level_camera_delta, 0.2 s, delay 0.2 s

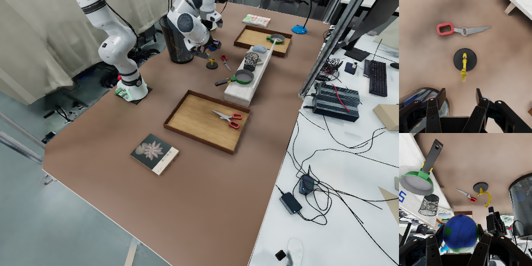R 73 570 1014, 39 64 66, -87 2 50, 64. L 41 691 1242, -1 100 0, 20 0 -98, 62. Camera 866, -1 82 57, 100 1 0

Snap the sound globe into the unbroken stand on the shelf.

R500500500500500500460 L501511500499499499500
